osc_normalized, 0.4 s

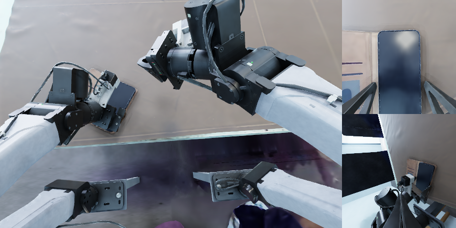R 293 42 213, 41 76 -51, -25 -44 -86, 0. L 253 170 25, 38 -20 -90, -48 -88 -1, 92. Camera 58 7 555, 30 -5 -95, -7 -100 3

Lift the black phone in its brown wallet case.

[0.000, 0.000, 0.000, 0.000, 0.000, 0.000, 1.00, -0.001, -0.002, -0.007, 0.000, 0.000, 0.000, -1.00]
